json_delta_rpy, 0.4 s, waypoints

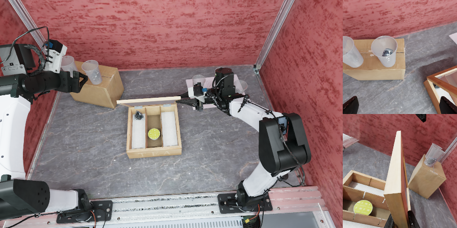R 346 -72 226, 4 99 -12, 90 1 43, 14. L 384 297 335, 75 -26 -60, -32 -95 2, 93. Camera -114 -22 821, 55 -2 -83, -5 -100 -1

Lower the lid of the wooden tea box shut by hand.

{"right": {"position": {"x": -47.6, "y": 5.5, "z": -33.3}, "rotation": {"roll": 1.7, "pitch": -25.0, "yaw": 2.0}, "grip": 0.14}, "left": {"position": {"x": 0.1, "y": -0.3, "z": 0.0}, "rotation": {"roll": 0.1, "pitch": 0.0, "yaw": 0.0}}}
